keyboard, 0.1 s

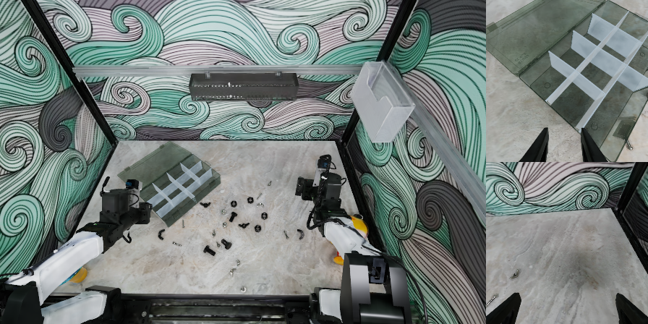R 250 704 504, 5 47 88, 100 4 -7, 92. L -360 758 432, 6 68 73, 100 -5 -3, 32. Camera 866, -1 76 64, 100 1 0

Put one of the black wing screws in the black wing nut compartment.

R> d9 r10 w1 k1 e1 L> d6 f5 s12 k3 x1
